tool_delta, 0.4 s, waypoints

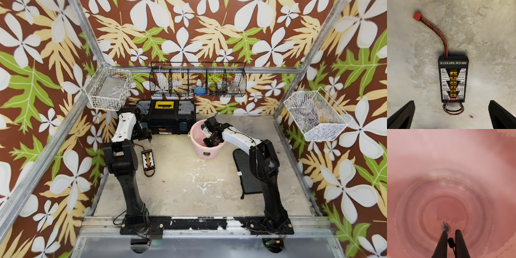R 102 833 552, -17 95 28, 85 -1 53, 7. L -300 768 519, 1 100 -2, 95 0 30, 89. Camera 894, 0 78 63, 100 0 0

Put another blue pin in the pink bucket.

R486494523500495499495 L500500500500500500499
